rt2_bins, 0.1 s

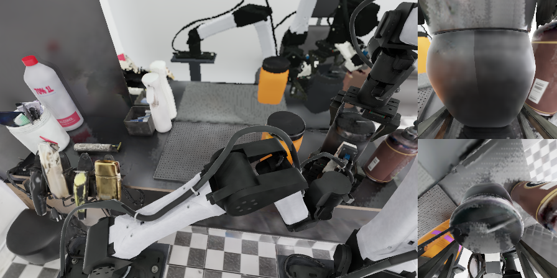R 321 -299 151, 0 2 -100, -52 -85 -1, 88. L 320 -301 41, 89 -46 1, -46 -89 -3, 88. Camera -105 -2 539, 69 10 -72, 10 -99 -4

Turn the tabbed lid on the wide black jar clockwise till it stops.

0 129 129 128 128 128 113 36 128 128 128 128 128 128 24
